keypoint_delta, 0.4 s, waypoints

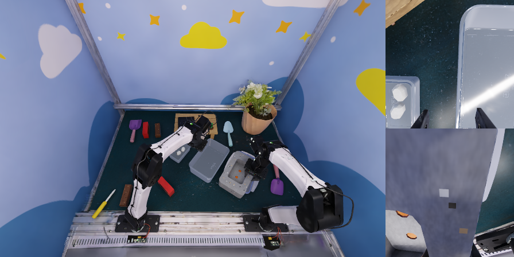R 305 769 312, -12 99 -10, 81 4 -58, 28. L 51 765 489, 16 95 27, 84 1 -55, 44. Camera 880, 2 78 63, 100 -2 0

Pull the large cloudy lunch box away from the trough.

R500500500522502484477500517 L506517497494501500502501495
